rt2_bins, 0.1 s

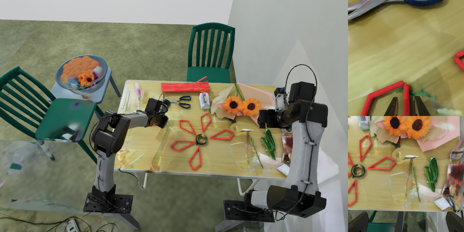R 273 -353 317, 46 1 -89, 1 -100 0, 92. L 456 97 25, 51 -32 -80, -52 -86 1, 21. Camera -185 1 985, 57 3 -82, 5 -100 -1

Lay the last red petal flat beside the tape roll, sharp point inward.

0 128 128 128 128 128 128 0 127 129 126 128 129 128 194
